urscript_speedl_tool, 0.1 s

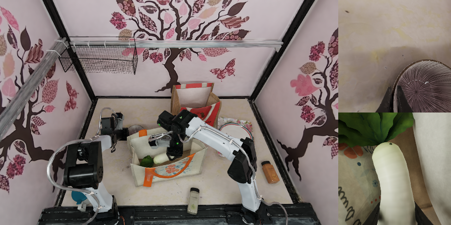R 24 739 355, -18 97 -14, 7 16 98, 42. L -236 840 545, 25 71 66, 97 -22 -13, 7. Camera 896, 1 77 64, 100 -2 0

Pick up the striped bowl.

speedl(in_tool([0.001, 0.012, 0.029, -0.21, -0.23, 0.01]), a=5) # right
rq_move(173) # right
speedl(in_tool([0.000, 0.000, 0.000, 0.00, 0.00, 0.00]), a=5) # left
rq_move(255) # left
